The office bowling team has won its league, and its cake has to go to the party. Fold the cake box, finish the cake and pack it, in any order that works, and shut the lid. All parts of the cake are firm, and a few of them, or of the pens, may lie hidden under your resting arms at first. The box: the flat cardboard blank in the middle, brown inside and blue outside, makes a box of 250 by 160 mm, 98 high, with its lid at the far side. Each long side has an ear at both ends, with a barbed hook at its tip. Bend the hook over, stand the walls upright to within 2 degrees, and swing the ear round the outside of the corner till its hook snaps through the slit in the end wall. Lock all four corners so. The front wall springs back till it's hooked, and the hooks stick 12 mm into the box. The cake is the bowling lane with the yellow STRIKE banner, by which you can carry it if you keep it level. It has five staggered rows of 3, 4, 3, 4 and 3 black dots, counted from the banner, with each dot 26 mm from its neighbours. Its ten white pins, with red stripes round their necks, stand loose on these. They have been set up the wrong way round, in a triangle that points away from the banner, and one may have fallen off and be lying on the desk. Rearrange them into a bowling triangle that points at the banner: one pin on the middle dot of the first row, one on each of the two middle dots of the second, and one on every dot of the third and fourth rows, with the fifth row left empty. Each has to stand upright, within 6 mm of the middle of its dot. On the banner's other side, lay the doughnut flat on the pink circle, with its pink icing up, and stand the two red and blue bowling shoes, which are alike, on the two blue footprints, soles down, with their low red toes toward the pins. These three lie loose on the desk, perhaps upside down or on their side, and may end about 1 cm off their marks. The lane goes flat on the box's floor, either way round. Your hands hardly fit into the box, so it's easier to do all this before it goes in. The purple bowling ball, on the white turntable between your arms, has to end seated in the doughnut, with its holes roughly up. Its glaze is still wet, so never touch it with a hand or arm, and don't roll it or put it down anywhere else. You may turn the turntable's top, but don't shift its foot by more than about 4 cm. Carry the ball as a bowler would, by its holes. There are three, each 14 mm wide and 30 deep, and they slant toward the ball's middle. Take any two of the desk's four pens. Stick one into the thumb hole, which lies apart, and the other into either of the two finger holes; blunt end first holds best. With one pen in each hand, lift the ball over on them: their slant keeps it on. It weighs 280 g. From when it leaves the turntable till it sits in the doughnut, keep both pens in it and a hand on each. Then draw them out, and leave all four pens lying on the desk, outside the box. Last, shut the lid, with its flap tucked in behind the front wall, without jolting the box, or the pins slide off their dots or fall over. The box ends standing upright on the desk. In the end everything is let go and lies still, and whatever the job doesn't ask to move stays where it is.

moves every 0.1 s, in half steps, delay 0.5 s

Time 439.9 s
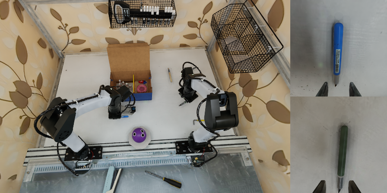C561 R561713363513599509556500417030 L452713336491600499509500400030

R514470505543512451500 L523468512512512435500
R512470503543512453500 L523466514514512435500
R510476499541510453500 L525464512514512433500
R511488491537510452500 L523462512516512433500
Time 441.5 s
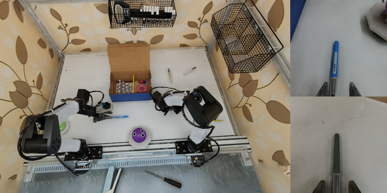C561 R557714359569559542552500415030 L447709335578562503510493401030

R512492499507500490500 L507500509511502487500
R512492499507500490500 L507498509511502487500
R512492499507500490500 L505492508509502487500
R512492499507498490500 L505486510511500489500
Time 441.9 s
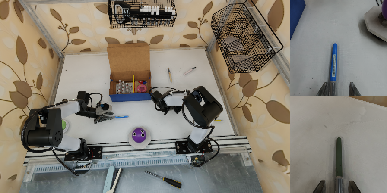C561 R557713360570556544552502415030 L448711335583556503507495400030

R512492499507498490500 L505484508509500489500
R512492499507498490500 L507482509509502489500
R512492499505498490500 L508482507507502488500
R512492499505498490500 L508482507507502488500
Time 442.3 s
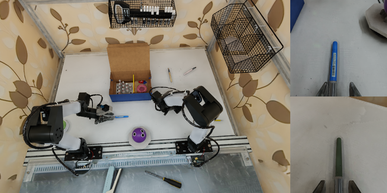C561 R557713360570556544552502415030 L448714335583555503506495400030

R510492501505500492500 L506482506507500488500
R508492501505500492500 L506482506507500488500
R508492501505500492500 L508482507507502488500
R508494501504500494500 L508482507507502488500
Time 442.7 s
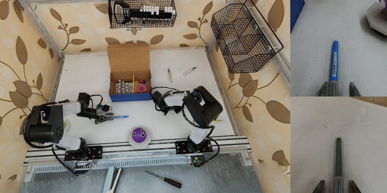C561 R558713360570556544552502415030 L448714335583555503506497400030

R508494501504500494500 L508482507507502488500
R508494501504500494500 L508482507507500488500
R506494500504500494500 L508482507507502488500
R508494501504500494500 L508482507507502488500
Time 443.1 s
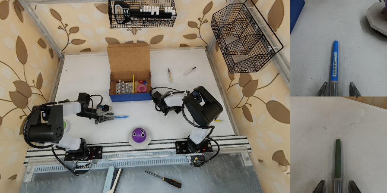C561 R558713360570555545553502415030 L448714335583555504506497400030

R508494501504500494500 L506482506507502488500
R506494498504500494500 L508482507507502488500
R506494500504500494500 L508482507507500488500
R506494498504500494500 L506482506507500488500
R508508503504500494500 L507494509507502488500
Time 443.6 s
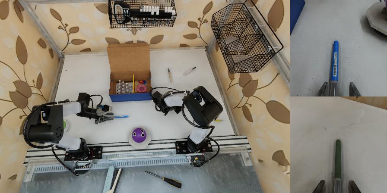C561 R558713360571555545553502415030 L448714335583555504506497400030

R510518507502502494500 L509504513505504488500
R510522507502502494500 L509508513505506488500
R510524505502502494500 L509506513509504489500
R510522503502502494500 L507500516513504489500
R510520501502500494500 L507498516513502489500
R510520499502500494500 L507500511511502489500
R510514499502500494500 L509494509511502489500
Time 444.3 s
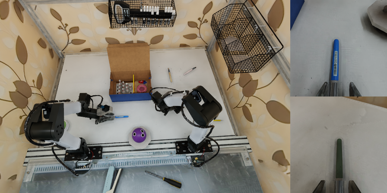C561 R558714361571555545552503415030 L448717335583555502506495400030

R510514501502500494500 L508498507509502491500
R510516501502500494500 L506504506507502492500
R510514499501500492500 L504506504507502492500
R510508499501500492500 L502504504504502496500
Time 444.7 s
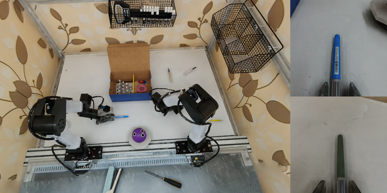C561 R558718361571555545552503415030 L448720336584555502505495400030

R510506497500500494500 L500504502
R508506497 L498506500
R508506497 L498506500
R508506497 L498506500
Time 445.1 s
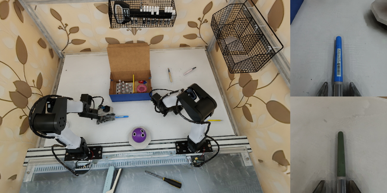C561 R558720361571554545552504415030 L449720337586552503505497400030

R508506497 L498504500
R508506497 L498504500
R508506497 L498504500
R506506496 L498506500
R504506496 L498506500
R502506496 L498504500
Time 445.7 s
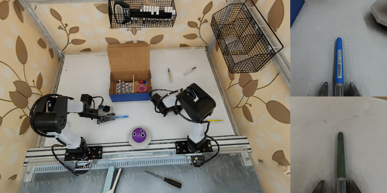C561 R558720362571553546552503415030 L450720337586550503505498400030

R502506496 L498504500
R502506496 L498504500
R502506496 L498504500
R502506496 L498504500
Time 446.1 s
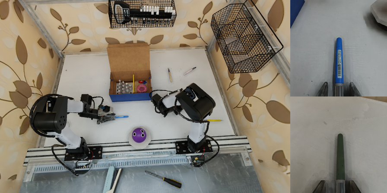C561 R559720362572551547553503415030 L450720337586550503505498400030

R502506496 L498504500
R502506496 L498504500
R502506496 L498504500
R500506496 L498504500
R500504496 L498504500
R500506496498502502492 L498504500502500500492
R500506496498502502492 L500504500500500500492
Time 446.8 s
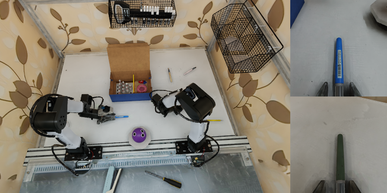C561 R559720362572551547553503415030 L450720337586550503504499400030

R500504496 L500504498
R498504496 L498504496
R498504496 L498504496
R498506496 L498504496
R498504496498500504492 L498504496498500500493
R498504496498500504492 L498504496500500502493
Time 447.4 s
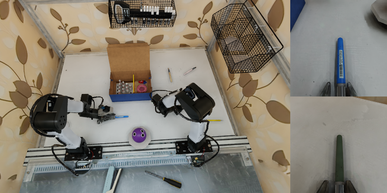C561 R559720362573550546553502415023 L450720338586550504504501400023

R498504496 L498504496
R498504496 L498504496
R498506496 L498504496
R498504496 L498504496
R498504496496502504494 L498504496498500502493
R496504496496502504494 L498504496498500502493
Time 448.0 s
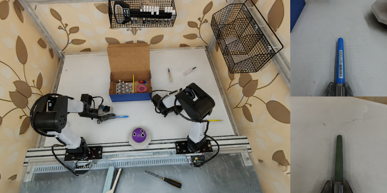C561 R559720362573550547553503415015 L450720338587550504504501400016

R496504496 L496504496
R498504496 L498504496
R496504496 L498504496
R496504496 L498504494
R496504496496500504490 L498504496498500502490
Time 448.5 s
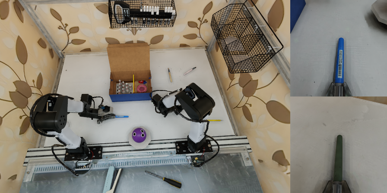C561 R559720362573550547553503415011 L450720338587550504504501400011

R496504496496500504490 L498504496498500502490
R496506496496500504492 L498504494498500502491
R498506496496500504492 L496504496498500502491
R498504496496502504492 L498504494498500502491
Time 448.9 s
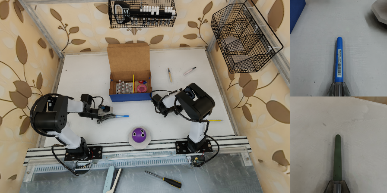C561 R559720362573550547553503415010 L450720338587550504504501400010

R496504496 L498504494
R496504496 L498504494
R496504496 L498504494
R496504496 L498504494
R496504496 L498504494
R498504496 L498504496
R498504496 L498504494
R498504498 L498504496
R496504498 L496504496
R496504498 L496504496
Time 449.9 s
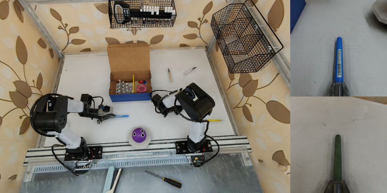C561 R559720362573550547553503415009 L450720338587550504504501400009

R496504498 L498504494
R496504500 L498504494
R496504500 L498504494
R496482498 L498482494
